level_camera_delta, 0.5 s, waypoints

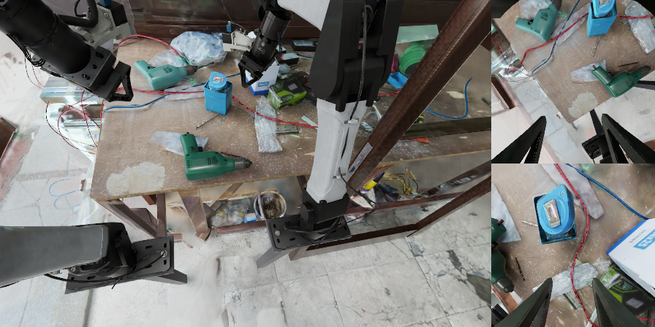R 49 393 537, -24 97 7, 45 5 89, 57. L -234 284 331, 8 92 39, 91 9 -39, 80. Camera 525, 8 85 52, 100 -9 0

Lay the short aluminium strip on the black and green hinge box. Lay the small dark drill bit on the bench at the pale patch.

R590519486499514494487 L544527504497536503488
